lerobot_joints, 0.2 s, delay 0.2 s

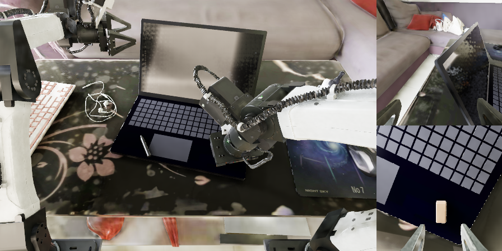R joints 44 80 46 -40 10 30, 219 -108 64, 32 6 -94, 21 -98 1, 47. L joints 5 139 117 -19 74 38, 572 166 176, 29 -94 -18, -95 -30 3, 94. Camera -82 -13 549, 62 0 -78, 0 -100 0
{"right_j1.pos": 44.4, "right_j2.pos": 79.9, "right_j3.pos": 46.4, "right_j4.pos": -40.4, "right_j5.pos": 10.1, "right_j6.pos": 30.5, "right_grip.pos": 50, "left_j1.pos": 4.6, "left_j2.pos": 139.1, "left_j3.pos": 117.4, "left_j4.pos": -19.4, "left_j5.pos": 73.9, "left_j6.pos": 38.1, "left_grip.pos": 100}

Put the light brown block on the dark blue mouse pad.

{"right_j1.pos": 44.2, "right_j2.pos": 80.3, "right_j3.pos": 46.3, "right_j4.pos": -39.8, "right_j5.pos": 10.4, "right_j6.pos": 30.4, "right_grip.pos": 49, "left_j1.pos": 4.6, "left_j2.pos": 139.1, "left_j3.pos": 117.4, "left_j4.pos": -19.4, "left_j5.pos": 73.9, "left_j6.pos": 38.1, "left_grip.pos": 100}
